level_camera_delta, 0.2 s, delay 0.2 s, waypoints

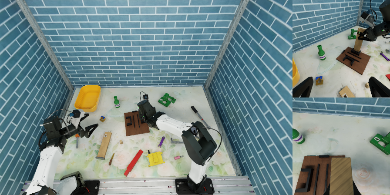R -5 779 543, -14 63 76, 98 1 18, 16. L -300 688 410, 67 27 69, 72 -2 -69, 92. Camera 914, 0 77 64, 100 0 0

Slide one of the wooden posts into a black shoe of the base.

R494502500499500501498 L501500499500499501500
